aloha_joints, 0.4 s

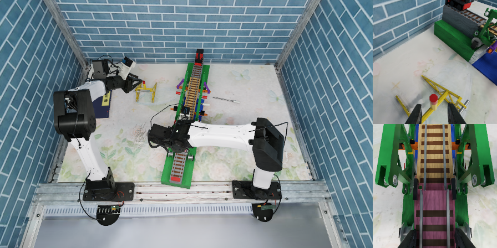R joints 72 103 80 -60 39 80, 210 0 138, 61 -11 -79, -18 -98 -1, 43. L joints 5 114 75 -3 47 30, 501 221 140, 56 -69 -45, -76 -65 6, 30. Camera -171 13 890, 49 -3 -87, -1 -100 2
[0.083, 1.988, 1.301, -0.053, 0.828, 0.516, 0.33, 1.250, 1.805, 1.393, -1.041, 0.675, 1.397, 0.47]

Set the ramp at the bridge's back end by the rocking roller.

[0.083, 1.988, 1.301, -0.053, 0.828, 0.516, 0.33, 1.255, 1.815, 1.364, -1.002, 0.672, 1.412, 0.00]
